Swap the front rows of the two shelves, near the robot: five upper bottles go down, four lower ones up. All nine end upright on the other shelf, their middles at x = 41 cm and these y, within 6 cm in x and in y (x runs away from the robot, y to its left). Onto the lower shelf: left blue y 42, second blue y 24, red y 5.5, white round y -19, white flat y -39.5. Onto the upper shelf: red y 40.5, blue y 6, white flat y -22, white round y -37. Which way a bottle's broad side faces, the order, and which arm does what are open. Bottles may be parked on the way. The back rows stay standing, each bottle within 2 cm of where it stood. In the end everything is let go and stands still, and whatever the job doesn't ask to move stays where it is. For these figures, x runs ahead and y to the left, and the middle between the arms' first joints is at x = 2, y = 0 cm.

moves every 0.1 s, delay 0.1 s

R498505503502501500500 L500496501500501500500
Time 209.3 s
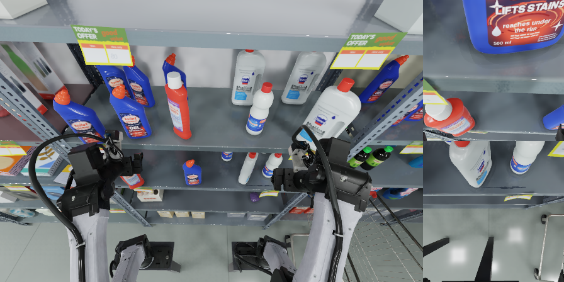C551 R564630317498588547600503500092 L427628339499553584600500501092

R496510505504502500500 L500493501501502500500
R491522512509504499500 L500480502503506500500
R487530516514507499500 L501468504504509500500
R482544519518511499500 L503450508508515500500
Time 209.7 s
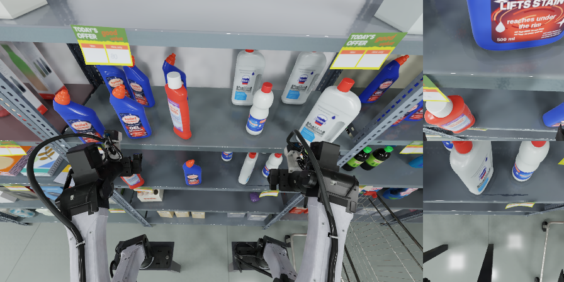C551 R562637321498585553600502501092 L426628338500555583600499501092

R482554522520515499500 L505440509510520500500
R484560522520518500500 L507435509512523499500
R489560523520521499500 L510433509513525499500
R494556522519522498500 L512440507513524499500
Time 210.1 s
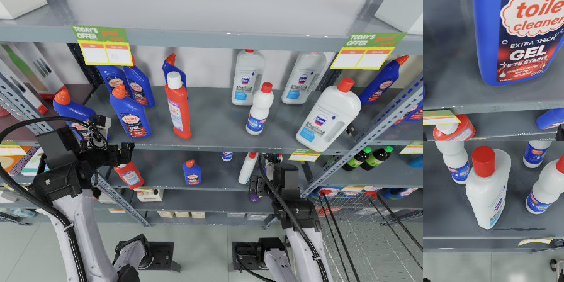C551 R551655330500568574600501499092 L423613341511552585599497489092

R498552520518523497500 L512447506513522500500
R502542518517522496500 L512458503511518500500
R503539516514520495500 L511468502510514501500
R504535513511518494500 L509478500508510501500
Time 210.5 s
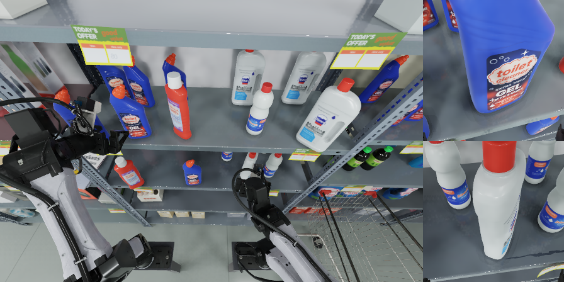C551 R544673339511550586599502486092 L424601343526546585596496472092

R504531511510516494500 L507484499506506501500
R505523508508514494500 L505487499505504500500
R505518505506511495500 L504489499504504500500
R506507502504508497500 L504489499504503500500
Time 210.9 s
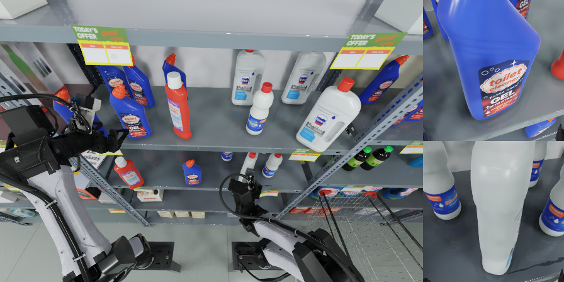C551 R542684344523541588597500475092 L425599343529544585595497468092

R506501499502506498500 L504489499504503500500
R504496499503504500500 L503491499503502500500
R502496500503503500500 L502494500502502500500
R502496500503503500500 L501497500
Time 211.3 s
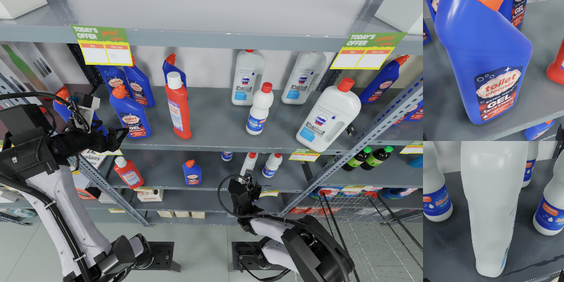C551 R543686344527539588596497471092 L426596343531542585594499466092

R501497500502502500500
R501497500
R501498500
hold
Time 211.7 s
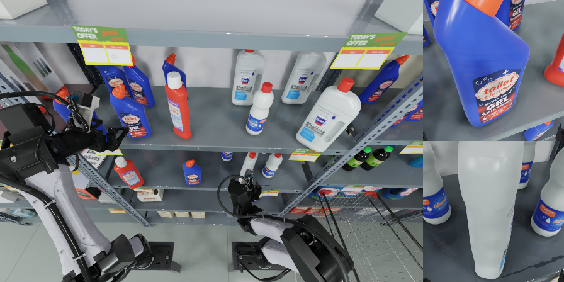C551 R544686344529538588595498470092 L426596343532541585594499465092

hold
hold
R501497505503500500500 L500499504502501500500
R503496510505500499500 L501497508503503499500
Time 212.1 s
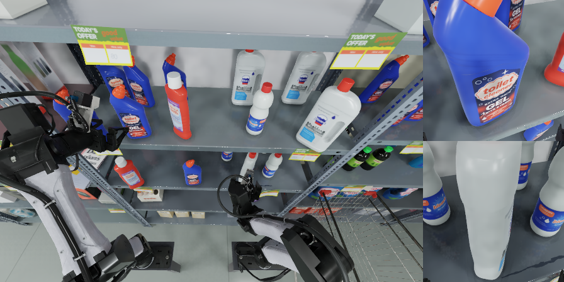C551 R544685345529537588595499469092 L426596343532541585594499465092

R509499517504500496500 L504495517505505498500
R514503522503500493500 L508495523505506497500
R513507524500498493500 L512499526502505496500
R509511524497497493500 L517504526499504495500
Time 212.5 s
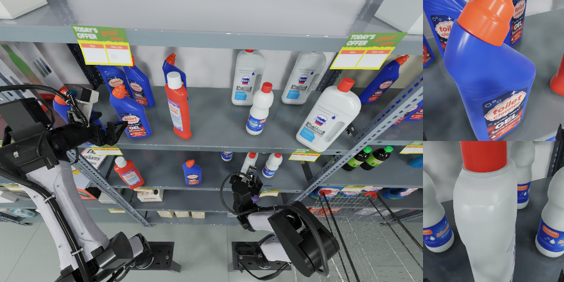C551 R546682351531527591594504466092 L426592349535535587592504462092

R506508527498496495500 L516507528497501495500
R504502532501495496500 L513509528496498496500
R503500532502495497500 L509510526495496496500
R502501531501495497500 L506511524495496497500
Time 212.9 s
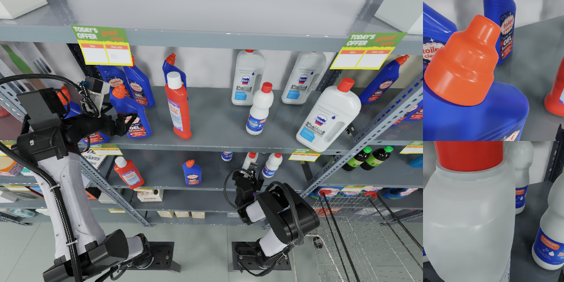C551 R550685357533525591594500466092 L432591357540532585590503456092

R501501527501495497500 L505509520496496498500
R501499524502496498500 L504506517497496499500
R499499517501496498500 L502504511498496499500
R498498513500496499500 L500501507499496500500
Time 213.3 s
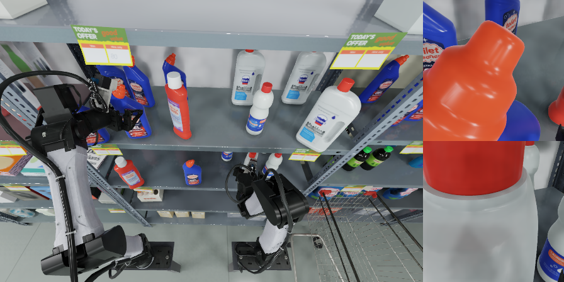C551 R551686363533523592594499466092 L433594362540535585590499457092

R498497510500497499500 L500500505499497500500
R498496510 L500500504
R499497509 L501500504
R498497509 L501500503
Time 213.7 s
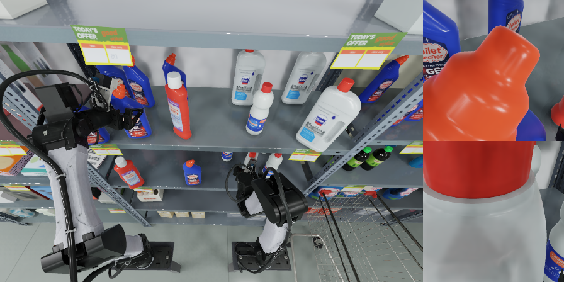C551 R551686364532523592594499467092 L433594363539535585591499458092

R498498507 L501500502
R499500504
R500501502
hold
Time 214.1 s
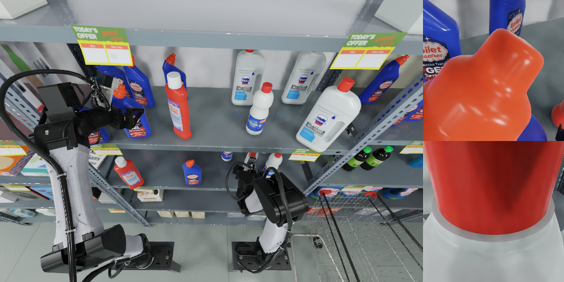C551 R551685366531522592595499469092 L433594363538536585591499460092

hold
hold
hold
R501500500500500500460 L500500500501500500460
R501500500500500500460 L500500500501500500460
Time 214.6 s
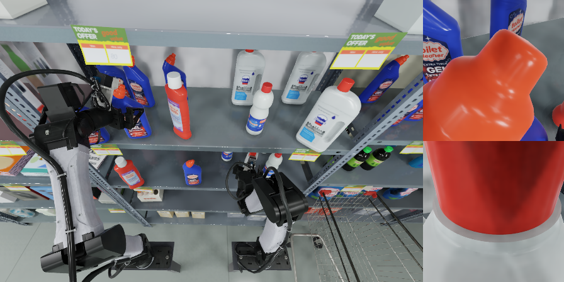C551 R551686366530523592595498469081 L433594364538535586592499460084

R500500500500500500460 L500501500500500500460
R500500500500500500460 L500502499500500501460
R500500500500500500460 L499502499500500501460
R500500500500500500460 L499502500500500501460
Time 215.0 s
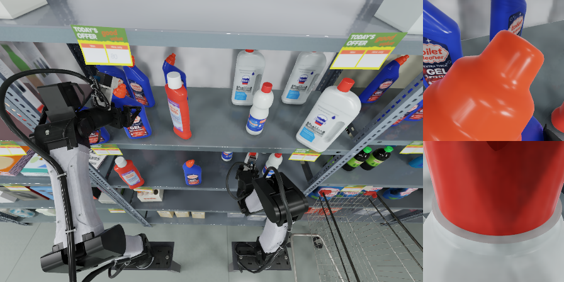C551 R550686366530523593595498470045 L433593364538535586592498460071

R500500500500500500460 L499502500
R500500500500500500460 L499502500
R500495500 L499498500
R500489500 L499495499
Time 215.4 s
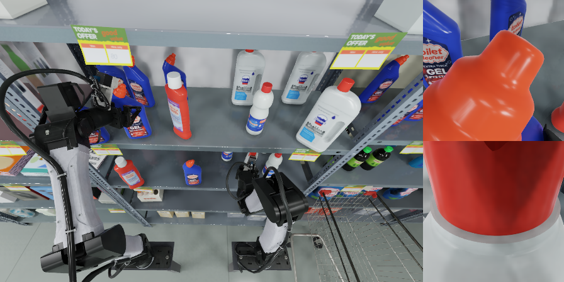C551 R550686366530523593595498470045 L433593364538535586592498460071

R500482500 L499489500
R500475499 L499484500
R500471496504500501490 L499480501
R500468495507501501490 L500475499503500501490
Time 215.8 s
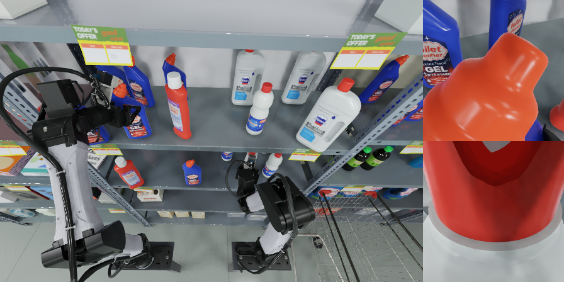C551 R550685365529528591596495471045 L433593364539538584592496460070

R497468485509502502490 L500474492504500502490
R495468474511504502490 L502473486506500502490
R492465455511506502490 L504473473506499501490
R491462444511508504490 L504478464504498501460
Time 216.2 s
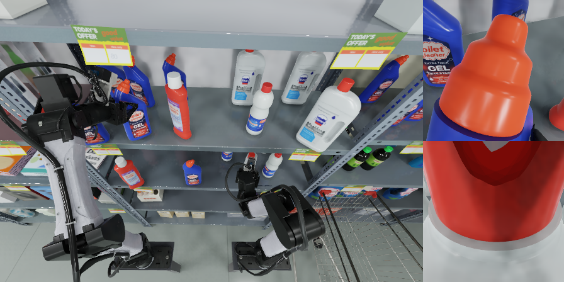C551 R548685359528532591596492473044 L433591363538540584592496460047

R494458441513510505490 L502482455503496501460
R499455447516512507490 L501485448502495501462
R503446456520512508490 L503491451503496501462
R506437462524511509490 L505497457503497500462
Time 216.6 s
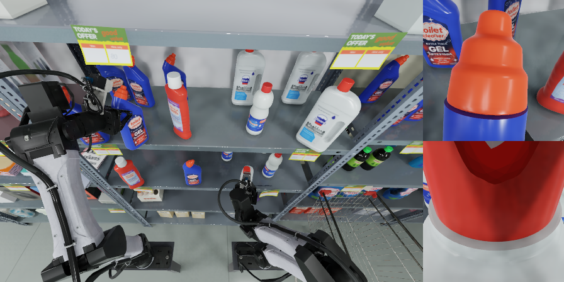C551 R542684338524538589597485480044 L433591351533543584594496465038

R508423472525510510490 L505509467504498500490
R509416479523509510490 L505521473503498499490
R506396488521507510490 L504537479501497497490
R500373494521505514490 L502552485498496495490
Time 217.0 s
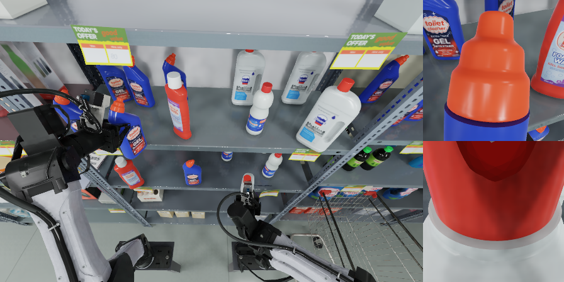C551 R541676327519536591597482487044 L435592340528536589595504468038

R498360497521504515490 L500569492495495493490
R500360497520504515490 L496584499490494491490
R503368498517504513490 L493601506485493488490
R504375499514504511490 L489619514479491485490
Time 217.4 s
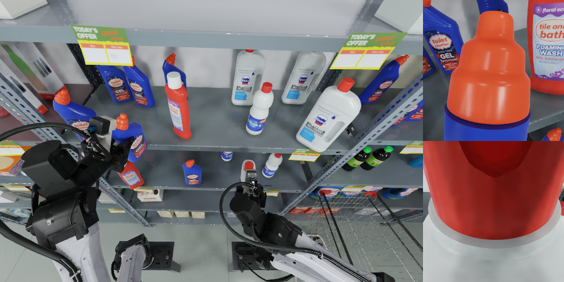C551 R535645325509533594599488495044 L439595332525517595594520472037

R503378500512503510490 L487635520474490483490
R501379501511500511490 L484652526467489481490
R502388502511500511490 L480661531461488479490
R505396502511501511490 L477669535456487477490
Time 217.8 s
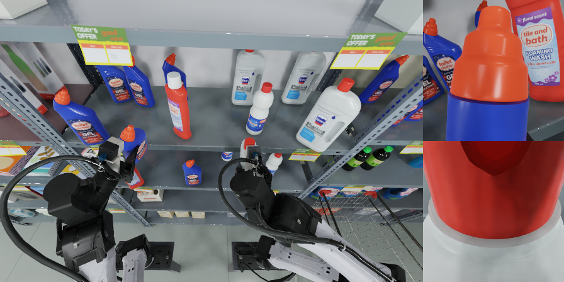C551 R530616327503535593599489501044 L443598328525495597592533478037

R511418501511504509490 L474671537450487476490
R515435501511505508490 L472673537446486475490
R518452498511506508490 L471671538444487475490
R521460496511507507490 L471671538442487475490
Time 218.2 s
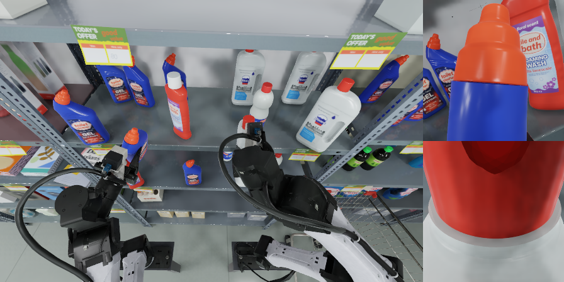C551 R526600329498537593599491506044 L444600327526485595591535480037

R522463494512507508490 L471670538442488475490
R523463494512508509490 L471670538442488475490
R524462494513508509490 L471670538441488475490
R524462494513509509490 L471671538441488475490
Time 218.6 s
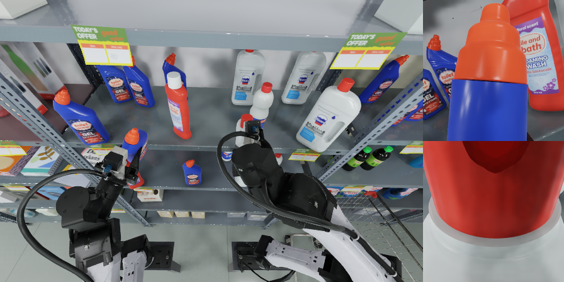C551 R525599329497538593599490507044 L444600327526485595592535481037

R524465494512509508490 L471670538441488475490
R523473494510508505490 L471670538441488475490
R518483496507507503490 L471670538441488475490
R510493499503505500490 L471670538441488475490
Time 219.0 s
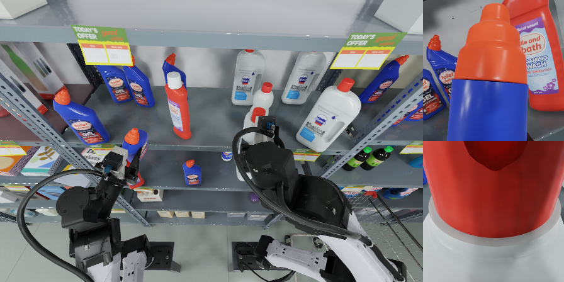C551 R529591328498529596600498502044 L444600327526485595592535481037

R502501502 L471670538441488475490
R496504503 L471670538441488475490
R494505503 L471670538441488475490
R494505503 L471670538441488475490
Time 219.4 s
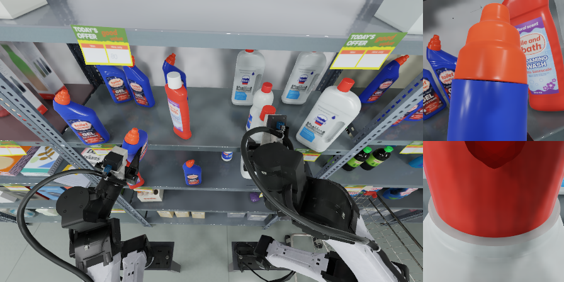C551 R532589327502526597600498498044 L444600327526485595592535481037

R496504501 L471670538441488475490
R498503500 L471670538441488475490
R498502500 L471670538441488475490
R498501500 L471670538441488475490
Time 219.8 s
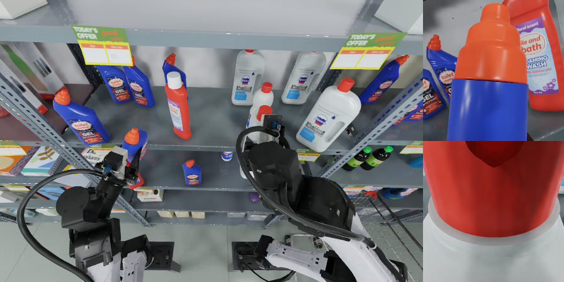C551 R531590328503527596600497498044 L444600327526485595592535481037

R498501500 L471670538441488475490
L471670538441488475490
L471670538441488475490
L471670538441488475490
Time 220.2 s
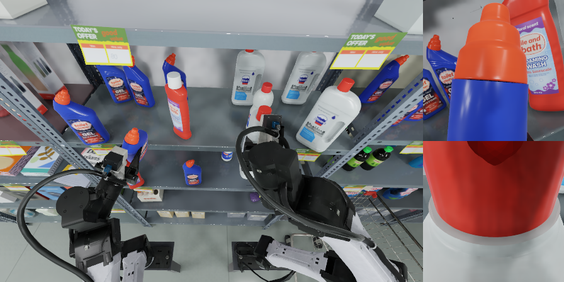C551 R531590328502527596600497499044 L444600327526485595592535481037

L471670538441488475490
L472665536443488476490
L473659535445489477490
L475647533449490479490
L477634530453492481490
L479623529457493483490
L481611528461494484490
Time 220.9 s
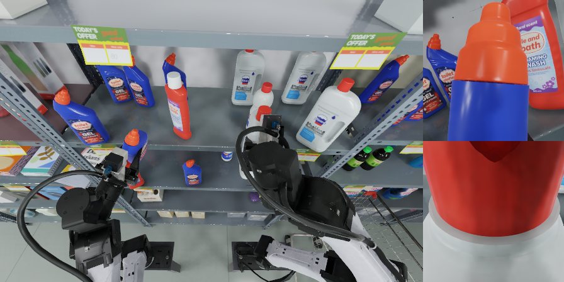C551 R531590328502527596600497499044 L444600327526485595591536481037

L482598527465495485490
L484586526469496486490
L486575524472497487490
L487563522476497488490
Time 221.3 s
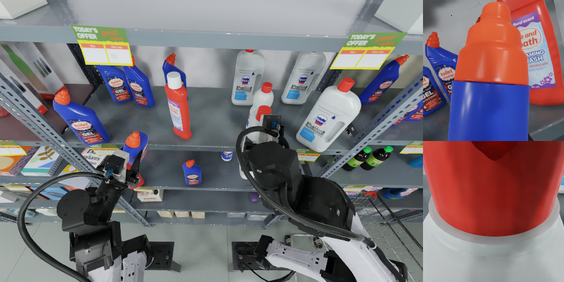C551 R531590328502527596600497499044 L444607328525493596592532478037

L493509509495498495490
L502441491520499504490
L508425484525502506490
L509426482523502506490
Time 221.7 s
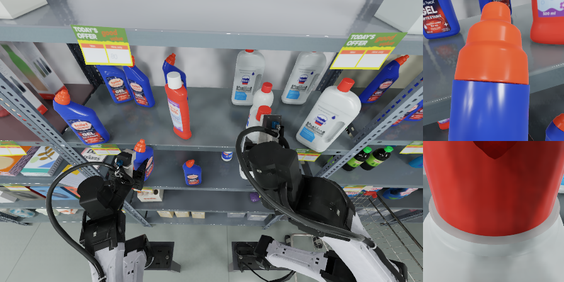C551 R531590328502527596600497499044 L440625334522511597595519476037

L509428482522502506490
L510431482522503506490
L509434481519502505490
L510432478517502504490
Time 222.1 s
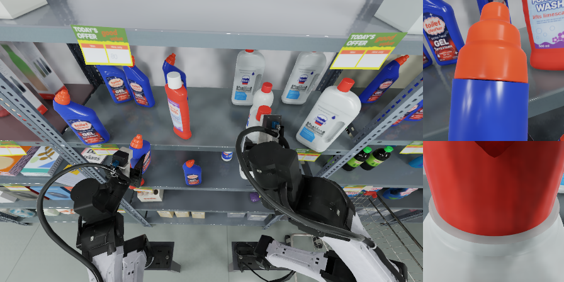C551 R531590328502527596600497499044 L441616333522502598594525478037

L509435478515502503490
L508443480512502502490
L506456483506502499490
L504463485502502497490
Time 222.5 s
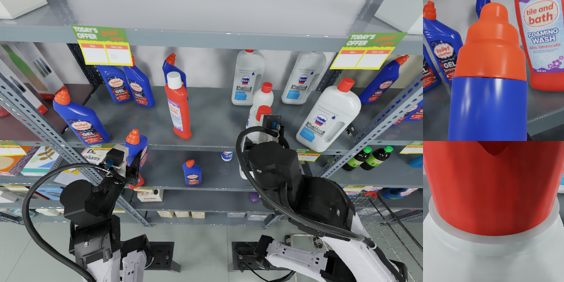C551 R531590328502527596600497499044 L442607330522497597594528479037

L503466486500502496490
L503466486499501495490
L504466486499502495490
L504466486500502495490
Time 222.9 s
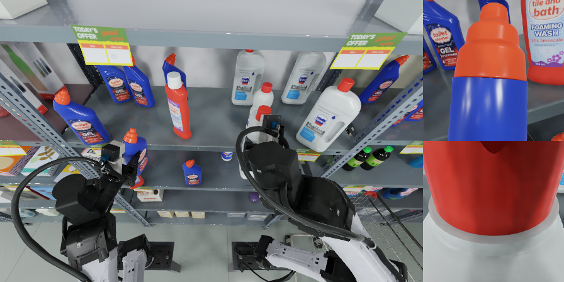C551 R531590328502527596600497499044 L441607329521507597596519478037

L504470488500501495490
L505476489500502495490
L503485491497501495490
L501492493495499494490
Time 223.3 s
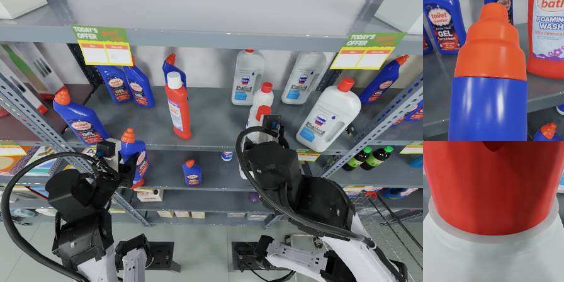C551 R531590328502527596600497499044 L439609327520517597597510478037

L501496495497499495490
L500497496500499497490
L498512498503497497490
L497533500502496496490
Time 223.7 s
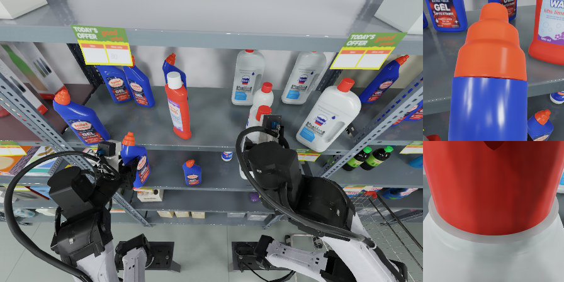C551 R531590328502527596600497499044 L438614327519525595598503479037

L497547502501495496490
L496547504502495496490
L499541505504496497490
L499537506505496498490
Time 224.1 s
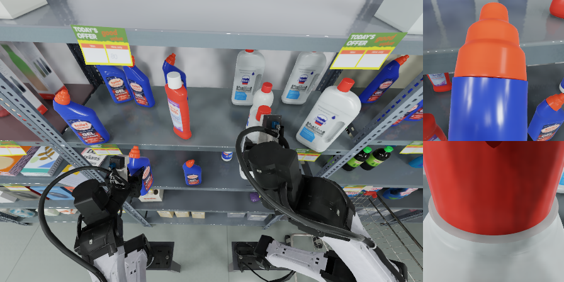C551 R531590328502527596600497499044 L436635329515527595599501485037

L500523504505497498490
L499511503505497498490
L500493501506498499490
L502483501507500499490
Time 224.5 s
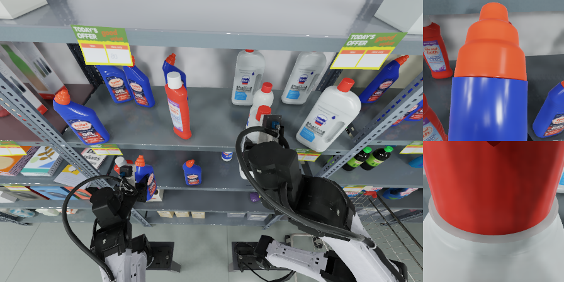C551 R531590328502527596600497499044 L435650331511529595599500488037

L502479500507500499490
L503479500507501498490
L503479500507501498490
L503480500507501498490
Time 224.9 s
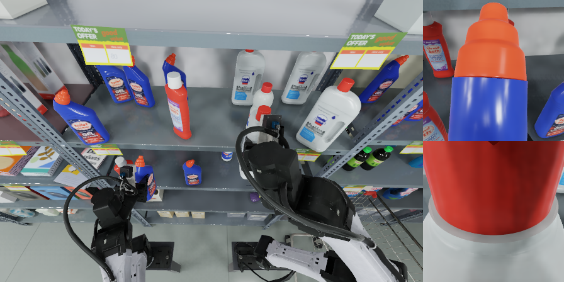C551 R531590328502527596600497499044 L435650331510529595599500489037

L504482499506501499490
L504486499504502499490
L503489500503502500490
L502490500
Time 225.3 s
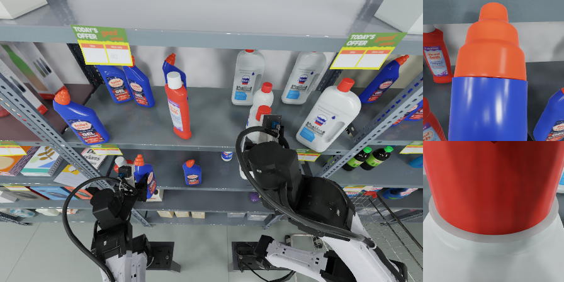C551 R531590328502527596600497499044 L435648331511525596599499489037

L501490500
L500491500
L500492500
L500495500
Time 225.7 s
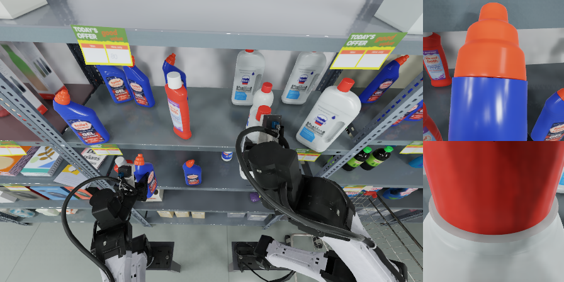C551 R531590328502527596600497499044 L436646331512524596599499487037

hold
hold
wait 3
R499497501 L499506499501497500490
R498493503 L498512498501495500490
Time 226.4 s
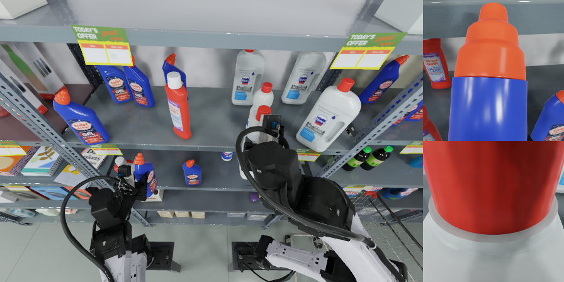C551 R531590328502527596600497499044 L436645331513523597599500487037

R496483508 L496527498501488500490
R496472511 L493546499500483498490
R496468516503500502490 L488559504496477497490
R495471519503500502490 L479562510493471497490
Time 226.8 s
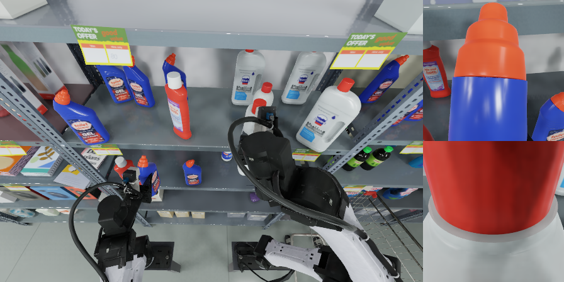C551 R529587331503529596600497498044 L441648330511516598599502489037

R493478527503500500490 L474554519492466499490
R489483533504499500490 L472549525492463500490
R486490541504498500490 L472549526492463500490
R485494545503497499490 L473550522492465501490
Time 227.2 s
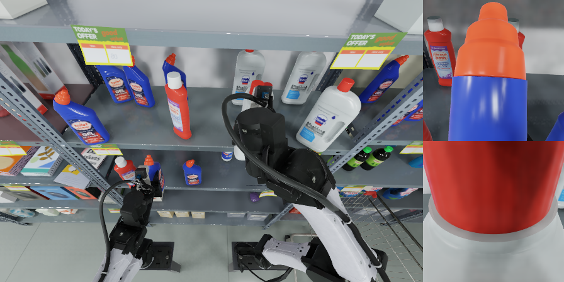C551 R526581342508525596600498492044 L441658339493518598600498508037

R485496544502497499490 L473547517494467502490
R485497540501496499490 L476544515496470503490
R487493532502495501490 L478540514498471503490
R490486525504495503490 L480538515499472504490
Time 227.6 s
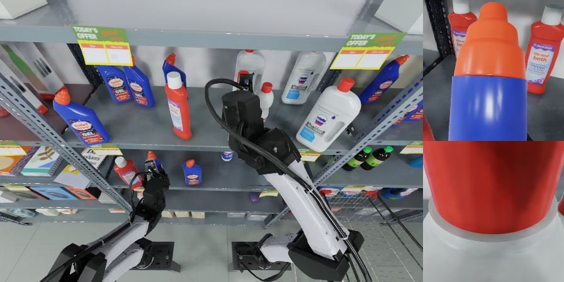C551 R522586359512527596599494489044 L439669351470521593595498531037

R495481515505495504490 L482530520502472504490
R498478509506496504490 L483523523504473504490
R500481501507496504490 L484520516504475505490
R500485498506496503490 L483519507502478505490
